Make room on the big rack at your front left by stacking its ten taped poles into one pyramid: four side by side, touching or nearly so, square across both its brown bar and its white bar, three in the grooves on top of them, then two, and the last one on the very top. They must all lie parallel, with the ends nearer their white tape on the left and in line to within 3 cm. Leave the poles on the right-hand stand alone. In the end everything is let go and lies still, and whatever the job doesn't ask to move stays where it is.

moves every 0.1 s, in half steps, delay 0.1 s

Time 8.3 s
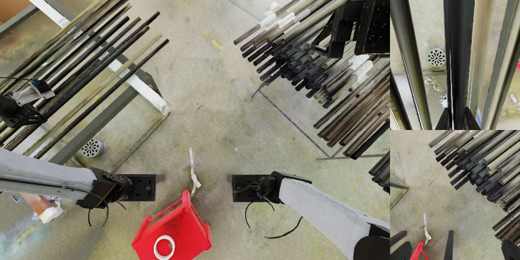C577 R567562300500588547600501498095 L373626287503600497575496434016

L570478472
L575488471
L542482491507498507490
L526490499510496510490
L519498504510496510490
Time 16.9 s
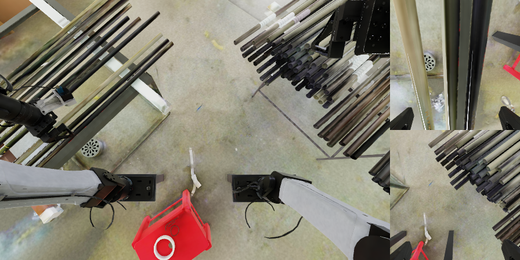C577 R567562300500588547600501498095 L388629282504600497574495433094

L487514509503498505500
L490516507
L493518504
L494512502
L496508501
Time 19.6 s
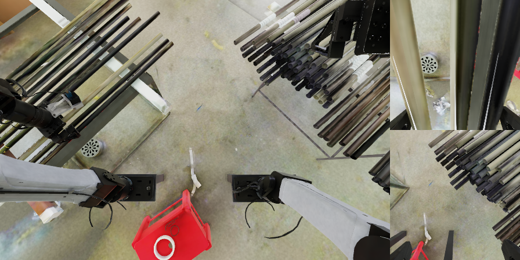C577 R567562300500588547600501498095 L386638284502600499574498433094

L499504498
hold
hold
L499502498500500500460
L499502498500500500460
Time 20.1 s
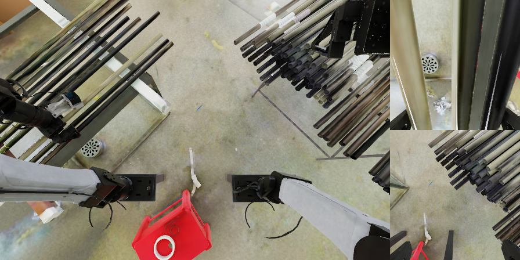C577 R567562300500588547600501498095 L386639284502600499574498433076

L499502498500500500467
L497500499500500500488
L496500501500500500491
L496500501500500500491
L497500502500500500492
L497500502
L496500501
L496500501
L496500501
L496500501
L497500502
hold
hold
L496500501
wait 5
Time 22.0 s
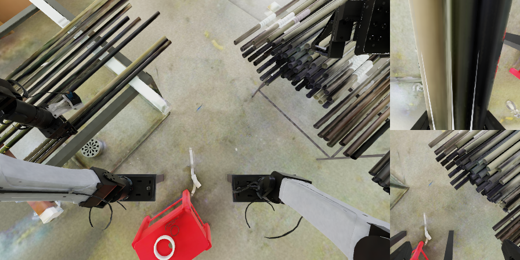C577 R567562300500588547600501498095 L387639284502600499574498433052

hold
hold
L497500502501500502515
L497500502501500502515
L497476502501500502525
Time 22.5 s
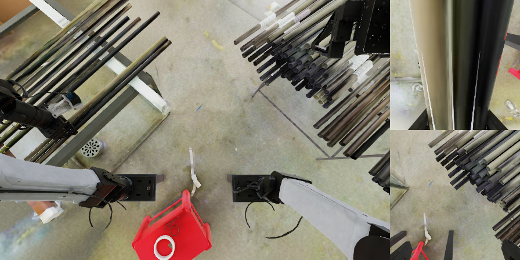C577 R567562300500588547600501498095 L386639283502600498575497434060

L502448503501502502514
L503418505501502502508
L507396503
L504398527501502502460
L504412548497502499460
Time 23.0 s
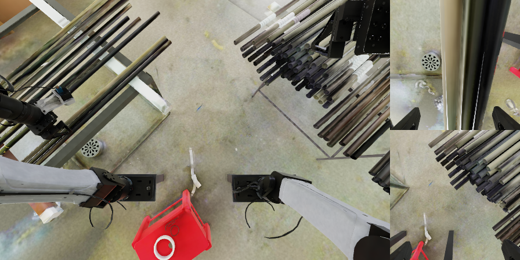C577 R567562300500588547600501498095 L383630285501600500575500434070

L503444568495502496474
L507474575493500493495
L509494564492498491500
L508500565493498493500
L506498569495498496500
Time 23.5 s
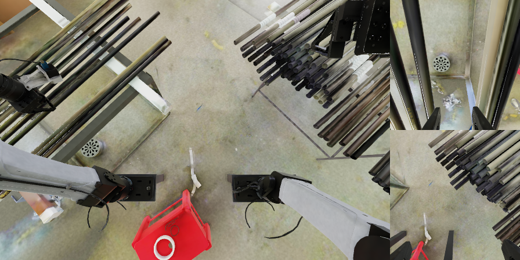C577 R567562300500588547600501498095 L379623301501600500575500434036

L506498569
L508506558
L509510542
L511512531
L514510527
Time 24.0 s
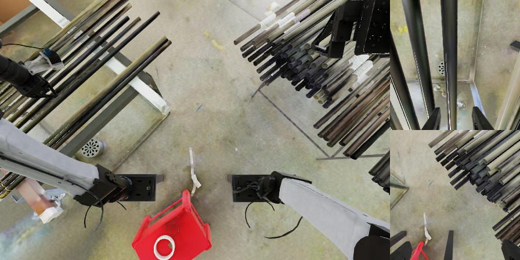C577 R567562300500588547600501498095 L376626312501600500575499434036

L515502522
L516502516
L515504512
L516508509
L514512510
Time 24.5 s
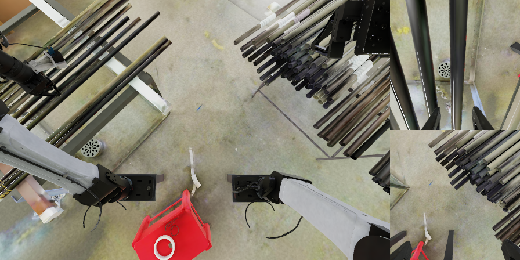C577 R567562300500588547600501498095 L376628315502600499576498435036

L514514510
L516514509
L519510507
L519506504
L521504503
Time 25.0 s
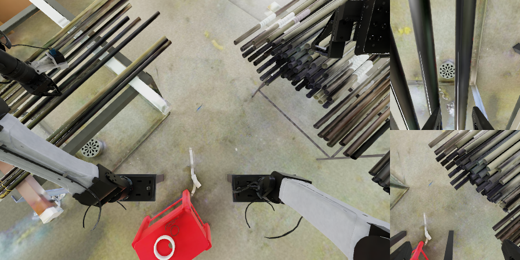C577 R567562300500588547600501498095 L375630316501600500576499435036

L521504503
L521504503
L521504503
L521504503
L521504503
L517502500
L511500498
L504498495
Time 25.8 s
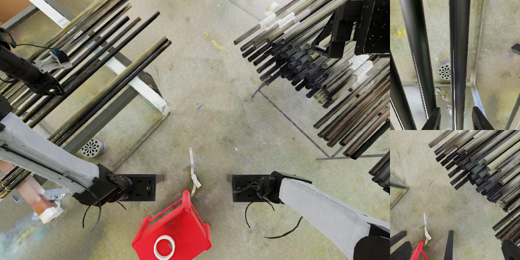C577 R567562300500588547600501498095 L377631317502600499575498434036

L501498494
L501498494
L501496497
L501496497
L501496497
L501496497
L501496497
L501496497
L501496497
L501496497
L501496497
L499496498
L499496498
L499496498
L501510497
L502526496
L501534497
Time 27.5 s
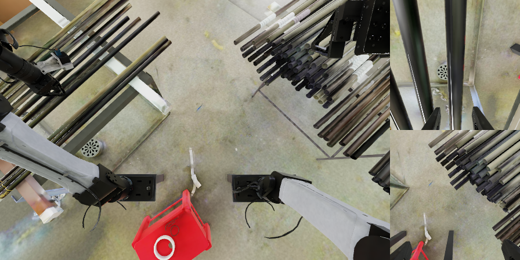C577 R567562300500588547600501498095 L378632316502600498575497434036

L498532504
L492524510
L494520509
L495516506502500503464
L496512505501500502464
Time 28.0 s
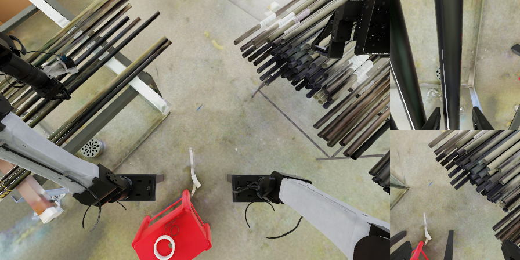C577 R567562300500588547600501498095 L378637315502600498575497434026

L498508504500500500485
L498508504500500500484
L498508504500500500484
L498486504
L498464504
L498440504
L496418505
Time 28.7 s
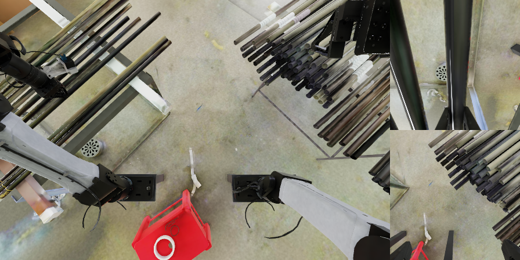C577 R567562300500588547600501498095 L378636315502600498575497434016

L498420475
L501428444
L505440436
L499456423504504502490
L495472421504506502490
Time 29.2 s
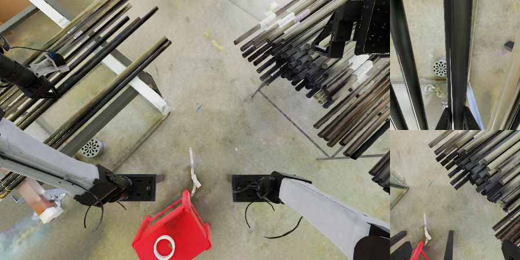C577 R567562300500588547600501498095 L379627309503600497576496435016

L496482423504508502490
L490490439506508505490
L488494457510508508490
L487498470510508508490
L485496478508508509490
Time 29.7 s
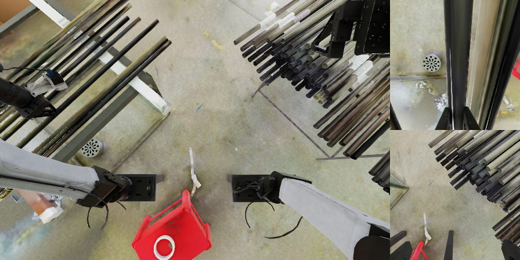C577 R567562300500588547600501498095 L380628293505600495576492435016

L483490490508508509490
L485492496508506509490
L486492500508506509490
L487496499507504507490
L488496501507504507490
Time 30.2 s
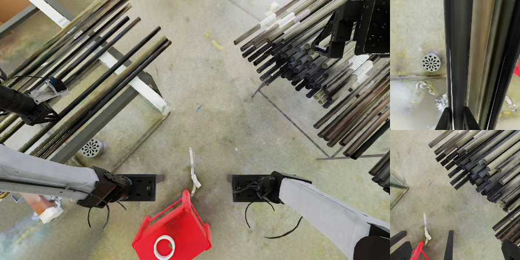C577 R567562300500588547600501498095 L380631291505600496574494434016

L488498501507504507490
L488498501506502505490
L488492501506502505490
L487488502506502505490
L488488501505502504490
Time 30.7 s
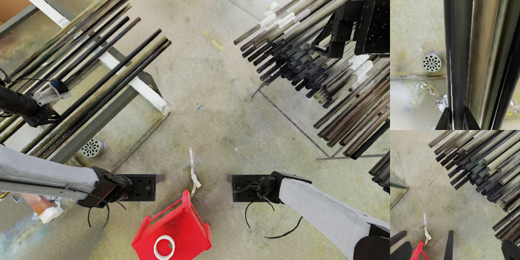C577 R567562300500588547600501498095 L380633290504600497574495433016

L491488501505504504490
L491488501505504504490
L491488501505504504490
L493488500505502504490
L493486500
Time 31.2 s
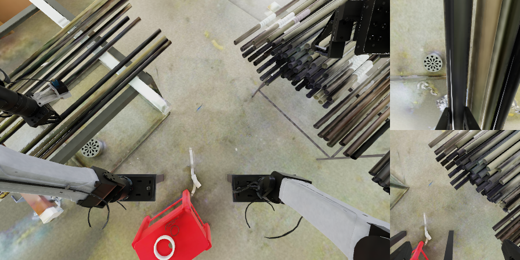C577 R567562300500588547600501498095 L379633290503600497574496433016

L493486500
L493486500
L493486500
L493486500
L491484501505502504490
L491484501505502504490
L494484502
L495484503
L495484503
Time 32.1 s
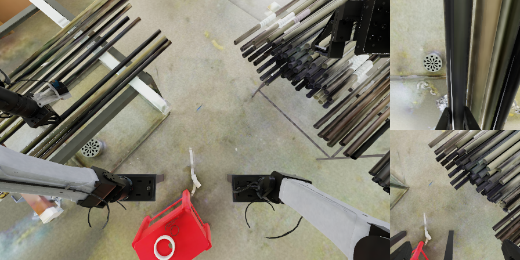C577 R567562300500588547600501498095 L379634290503600497574496433016

L495484503
L495486503
L495484503
L495486503
L497490502
L497492502
L497492502
L497492502
L492492506
L488492508
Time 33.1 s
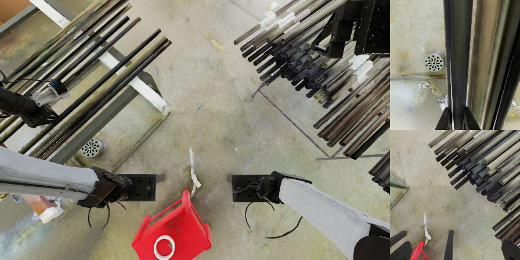C577 R567562300500588547600501498095 L379633290502600498574497433016

L490492510
L490492510
L491492508
L493494507
L493494507
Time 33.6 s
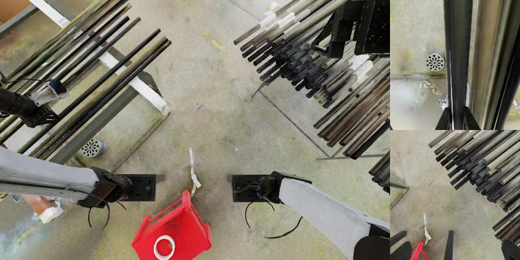C577 R567562300500588547600501498095 L378632290502600498574497433016

L493494507
L493494507
L493494507
L493494507
L495496506
hold
L503504501
L503504498
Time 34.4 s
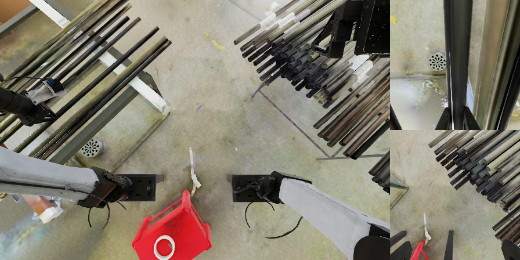C577 R567562300500588547600501498095 L377631291500600499574499432016

L504504499
L503504501
L503504501
L503504501
L503504501
L503504501
L503504501
L503504501
L502504499
L502504499
L502504499
L502504499
L502514499
L502520499
L500526500
L502524499500502500490
L503526498
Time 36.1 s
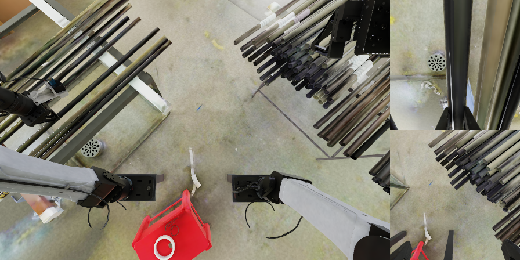C577 R567562300500588547600501498095 L377633292501600499574498432016

L505526497
L503526498
L503524498
L503520498
L503516498
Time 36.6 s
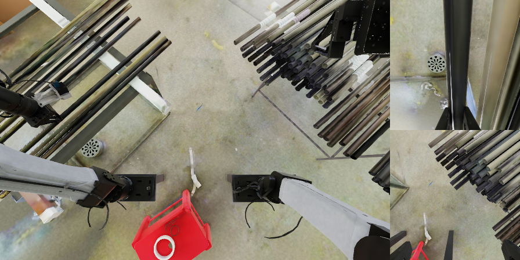C577 R567562300500588547600501498095 L377636292501600499573498432016

L505512497
L505512497
L507510496
L507510496
L505510494
L507510496
L507510496
L507510496
L507510496
L507510496
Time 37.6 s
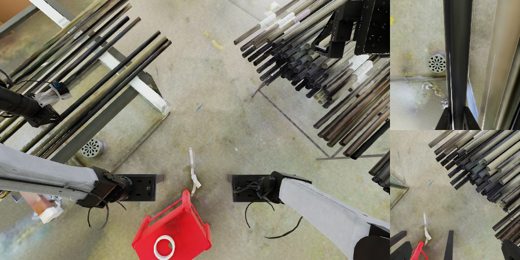C577 R567562300500588547600501498095 L377636292501600499573499432016

L505508497
L505506497
L505506497
L505506497
L510504493
L515502490499498498490
L513502491499498498514
L512502489498498497507
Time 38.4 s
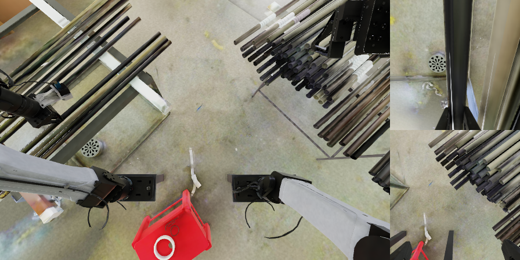C577 R567562300500588547600501498095 L377637291500600500573500432016

L512502489497498495506
L507496496
L505496497
L505496497
L505496497
L505472497
L505452497
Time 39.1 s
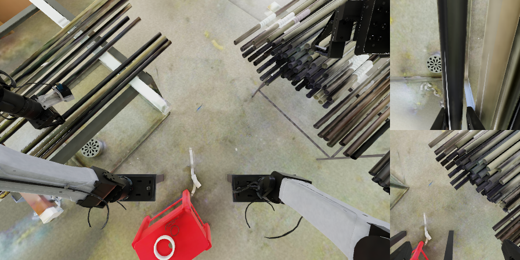C577 R567562300500588547600501498095 L378638290501600499573499432023

L502426499
L500404500
L510414493502498503540
L520438484502496503540
L533472473501496502540
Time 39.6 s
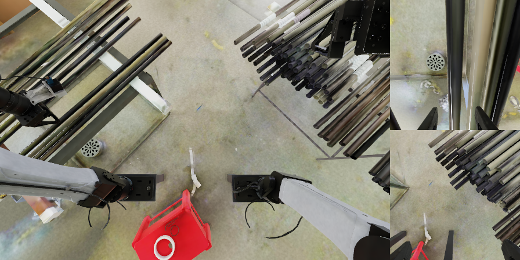C577 R567562300500588547600501498095 L379628290502600499573498432052

L536496468500496500532
L526520478500496500523
L508528494503496505507
L496528508506496508500
L491516511506498508500
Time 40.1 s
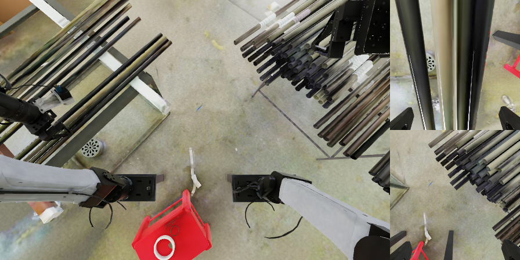C577 R567562300500588547600501498095 L385631284505600496574494433094

L487514513506498508500
L488516511504498507500
L493522507
L493522504
L495516506
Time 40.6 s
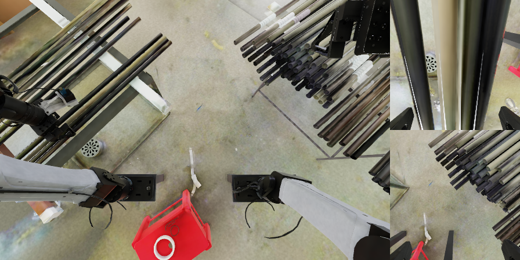C577 R567562300500588547600501498095 L385635284503600498574496433094

L493514507
L493516507
L493518504
L495514503
L495506503
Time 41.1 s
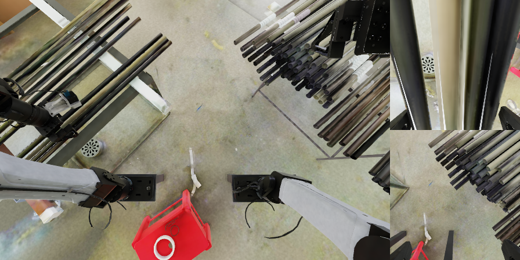C577 R567562300500588547600501498095 L385639284503600498574497433094

L495500506
L496500505
L496500505
L497500502
L497500502
L497500502
L498500504
L497500502
L497500502
L497500502
L498500504
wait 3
L498500501501498502466
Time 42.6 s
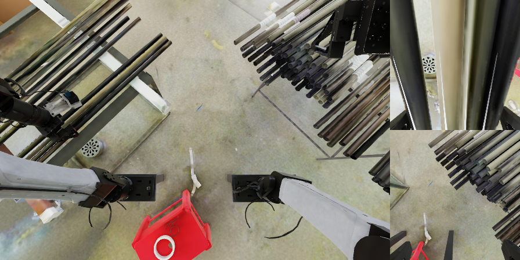C577 R567562300500588547600501498095 L384639285502600499574498433094

L498500501500498500466
L498500501500498500481
L498498501500498500492
L498498501500498500492
L498498501500498500492
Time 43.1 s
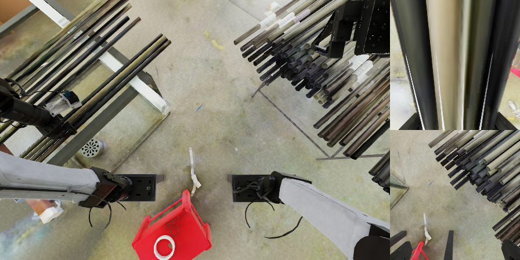C577 R567562300500588547600501498095 L384639285502600499574498433068

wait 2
L493498504
L491498508
L486498512500496500490
L482498517501494502490
L479500519502494503490
L477500520503494505490
L478500517503496505490
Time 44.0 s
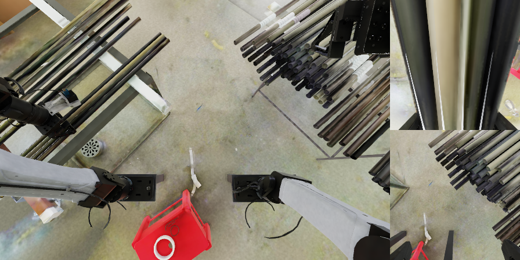C577 R567562300500588547600501498095 L384639286504600497575495434068

L481500515503496505490
L483500514503498505490
L485500513503498505490
L485500513504498507490
L485500513504498507490
L485500513504498507490
L485500513504498507490
L485500513504498507490
L483500511504498507490
L485500513504498507490
L485500513504498507490
L485500513504498507490
L483500511503498505490
L485500513503498505490
L485500513503498505490
L486500512503500505490
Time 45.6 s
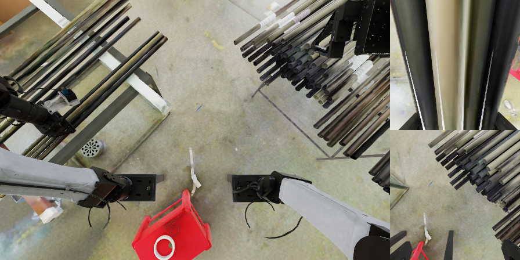C577 R567562300500588547600501498095 L383639286504600497576494435068

L485500510503500505490
L485500510503500505490
L492500506503500505518
L497500502503500505518
L498494501503500505521
L504488495501500502508
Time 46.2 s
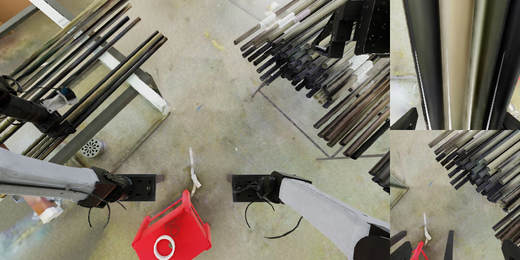C577 R567562300500588547600501498095 L382639287502600498577497436086

L504462495501502502506
L504440495
L502414496
L499396498
L497408502512504514460
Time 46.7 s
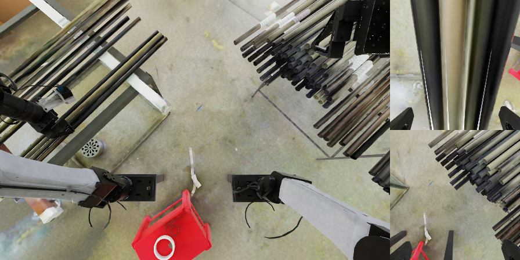C577 R567562300500588547600501498095 L382634287502600499577498436094

L498428501518504524460
L480450516523504530462
L455464538525504534483
L447476546522504529491
L438482552518504526500
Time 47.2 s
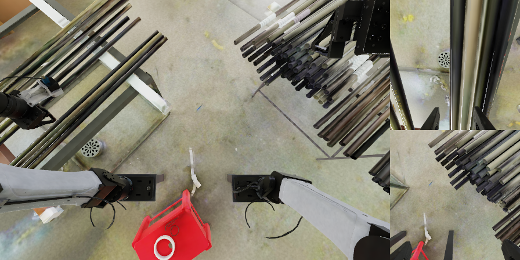C577 R567562300500588547600501498095 L379623290489599511576515437038

L432488556516504523500
L423492564515504522500
L437488553511504519500
L444492545510504518500
L449496539508504516500
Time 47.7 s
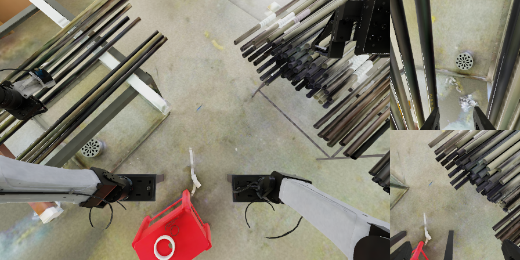C577 R567562300500588547600501498095 L369624299481596519574527439038

L449502539507504514500
L453502534506502513500
L463496527505504514500
L470494520503504512500
L474498515502504511500
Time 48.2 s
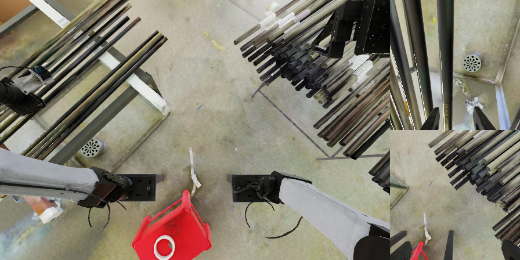C577 R567562300500588547600501498095 L363627305478595521573531440038

L477502513502502511500
L479504512502502511500
L481504511502502511500
L481508508501502509500
L486508505500502507500
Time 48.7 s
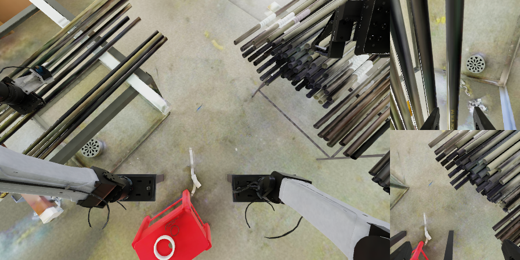C577 R567562300500588547600501498095 L361629306476594523573533440038

L489506502499502506500
L492500498499502506500
L492498498499502506500
L493498497499502506500
L494498499499504506500
L494500499498504504500
L493500497498502504500
L494500499498504504500
L494498499498504504500
L494498499499504506500
L494498499499504506500
L494498499499504506500
L496498498498504504500
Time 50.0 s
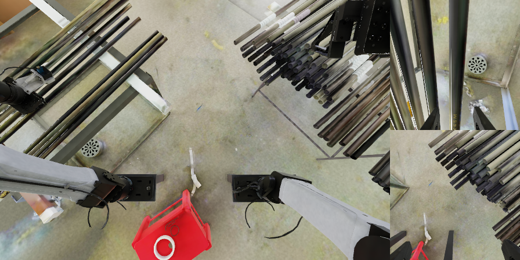C577 R567562300500588547600501498095 L360630307475594524573534440038

L496498498498504504500
L496498498
L496498498
L496498498
L496498498
L496498498
L496498498
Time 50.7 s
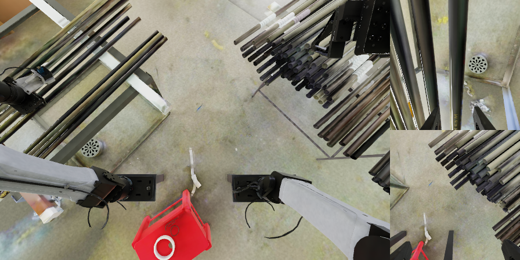C577 R567562300500588547600501498095 L360630307475594523572534439038

hold
hold
hold
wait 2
L499514503
L496530505
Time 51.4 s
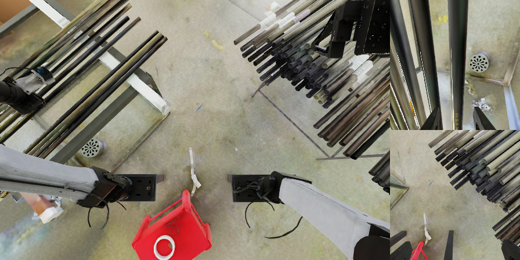C577 R567562300500588547600501498095 L360630307474594523571535438038

L495538506
L492542506
L492532506
L493520507
L496510505501498502462
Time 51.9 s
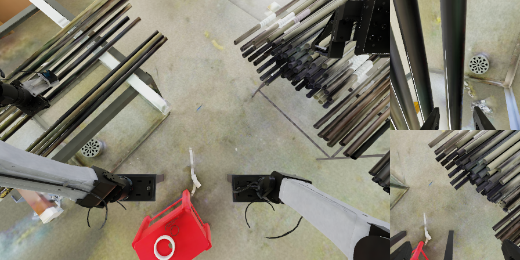C577 R567562300500588547600501498095 L359636308474594523571534438038

L498506504500498500462
L500508500500498500484
L502508496499498498485
L502508496499498498485
L501484497
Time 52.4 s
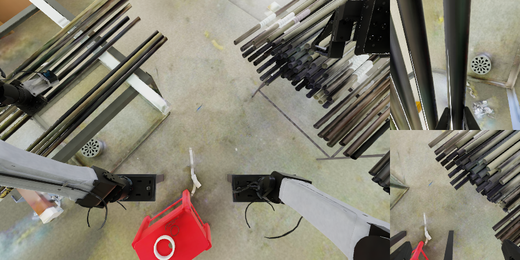C577 R567562300500588547600501498095 L358636308473593524570536439016

L501464497
L502438499
L500412500
L515408487493498493490
L531416471486498483490
L557444449479498476490
